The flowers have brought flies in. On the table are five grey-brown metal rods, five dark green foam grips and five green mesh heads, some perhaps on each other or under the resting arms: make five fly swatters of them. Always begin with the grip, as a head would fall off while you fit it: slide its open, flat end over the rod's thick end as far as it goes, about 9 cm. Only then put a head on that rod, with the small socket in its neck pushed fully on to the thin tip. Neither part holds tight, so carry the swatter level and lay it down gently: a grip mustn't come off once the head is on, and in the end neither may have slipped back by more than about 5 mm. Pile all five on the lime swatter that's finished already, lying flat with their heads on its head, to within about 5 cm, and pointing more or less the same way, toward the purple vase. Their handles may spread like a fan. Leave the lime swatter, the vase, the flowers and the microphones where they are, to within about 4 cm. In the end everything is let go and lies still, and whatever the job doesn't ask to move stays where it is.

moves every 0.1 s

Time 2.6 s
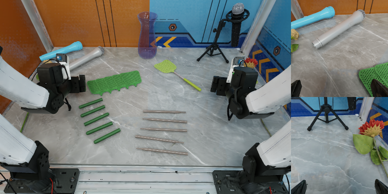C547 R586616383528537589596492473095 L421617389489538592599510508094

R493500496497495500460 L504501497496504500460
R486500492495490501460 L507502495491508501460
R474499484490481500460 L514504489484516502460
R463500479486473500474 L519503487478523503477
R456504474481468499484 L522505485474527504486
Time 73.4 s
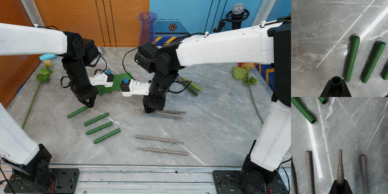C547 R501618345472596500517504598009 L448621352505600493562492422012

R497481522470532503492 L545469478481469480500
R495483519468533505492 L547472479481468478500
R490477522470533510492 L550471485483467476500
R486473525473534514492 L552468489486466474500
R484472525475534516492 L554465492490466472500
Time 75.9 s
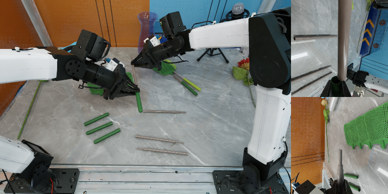C547 R488596385414550511551586507009 L493598348579559512559420509012

R500504500 L500495501
R500504500 L500497500
R500504500 L500498499
R500504500 L500498499
R500504501
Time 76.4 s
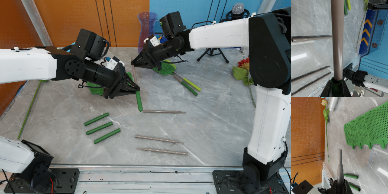C547 R488596385414550511551586507009 L493597349580558513558419507012

R500504501
R500503501
R500503501
R499502501
R499502501
R499502502 L499501499507506502500
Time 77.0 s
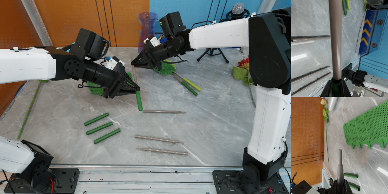C547 R488596385414550510551586507009 L493597349581558513558418506012

R500502501 L498502499514512503500
L497503499521516504500
L497504500524518505500
L497505501518513504500
L497505502511508503500
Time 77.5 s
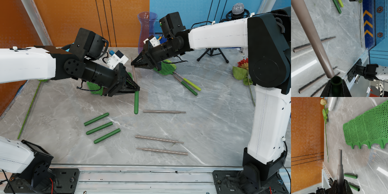C547 R488597385414551510551586507009 L493596349581557512559422479012

L497505503505504502500
L497505504502502501500
L498505505
L499505506
L499506506
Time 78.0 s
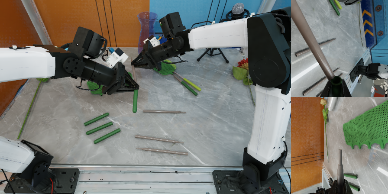C547 R488597385414551510551586507009 L493596350581557513558423474012

L499507506
L498508504
L498507504
L498507504
L499507504
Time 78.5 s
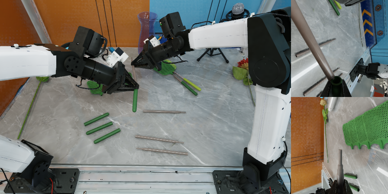C547 R488597385415551511552585507009 L493596351582557512558423474012

L499507503
L499507503
L499506503
L499504503
L499502502
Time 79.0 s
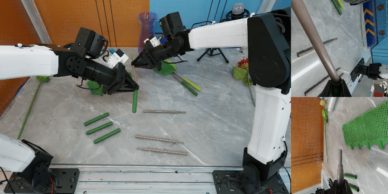C547 R488597386415551511552585507009 L492597351581558511558423475012

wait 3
L501499501
L503499500
L505498500
L506497500
L506497500
L507496500
L506497500499498500500
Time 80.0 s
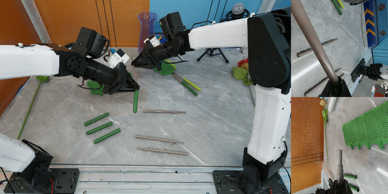C547 R488597386415551511552585507009 L493597351580558511559423475012

L505497500497498499500
L505496501493495498500
L504496502489492497500
L502496503486490496500
L501497504484488496500
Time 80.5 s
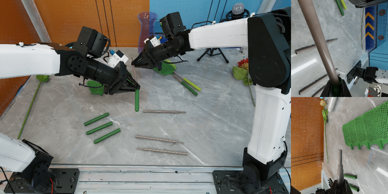C547 R488597386415551511552585507009 L493597352580559512560421485012

L500498503486490496500
L499498504488491497500
L499499504492494498500
L499499503494496499500
L499499503497497499500
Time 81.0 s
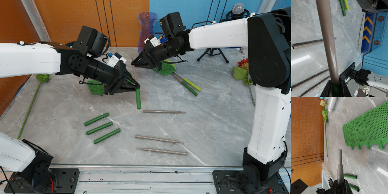C547 R488597386415551511552585506009 L494597352581558511559419500012

L499499503498497499500
L499499503
L499500503
L499500503
L499500503
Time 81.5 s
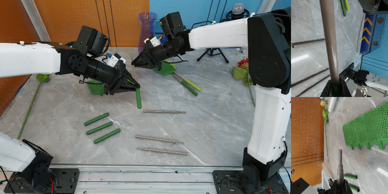C547 R488597386414551511551586506009 L493597352581558511558419502012

L499500503
L500500502
L500500502
hold
hold
L500499497499498500500
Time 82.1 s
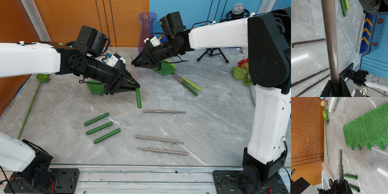C547 R488597386414550511551586507009 L493597352581558511558419503012

L501498492496497499500
L501498488496497499500
L501499485497498500500
L502499481
L502500479
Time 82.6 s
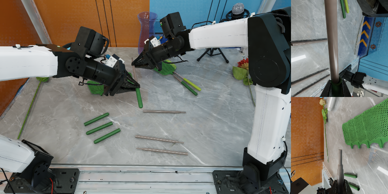C547 R488597385415551510552585505009 L493596351581557514557418507012

R499499502 L502501477
R499499503 L502503476497502501500
R499498503 L501506478496502501500
R499498503 L500507482495502502500
R499498503 L500507488495502502500
